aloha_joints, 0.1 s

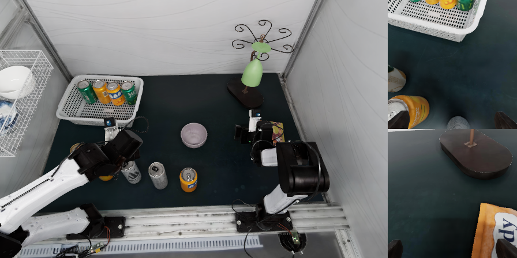R joints -2 91 23 38 -5 2, 383 -296 60, 87 8 -49, 4 -100 -8, 89. L joints -49 61 54 -57 -39 -49, 234 205 192, 69 17 -70, 20 -98 -5, 85. Camera -151 -40 892, 54 -2 -84, -4 -100 0
[-0.847, 1.070, 0.936, -0.991, -0.681, -0.856, 0.96, -0.030, 1.582, 0.407, 0.662, -0.095, 0.041, 1.00]

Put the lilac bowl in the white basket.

[-0.851, 1.204, 1.034, -0.965, -0.581, -0.803, 0.97, -0.030, 1.582, 0.407, 0.662, -0.095, 0.041, 1.00]
